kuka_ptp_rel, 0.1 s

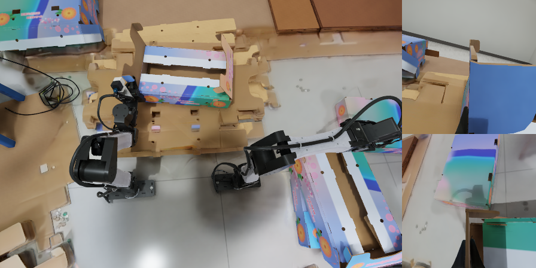R joints -83 89 84 -38 -12 15, 93 -660 271, 30 -69 -66, -94 -10 -33, 3. L joints -8 86 23 71 -2 -15, 406 179 234, 99 -10 13, -14 -96 26, 3. Camera -151 -29 1017, 36 -6 -93, -8 -100 3

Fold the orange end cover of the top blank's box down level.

R: PTP_REL {A1 -2.26, A2 0.15, A3 -0.72, A4 0.83, A5 -3.51, A6 0.48}
R: GRIP(0.0)
L: GRIP(0.0)
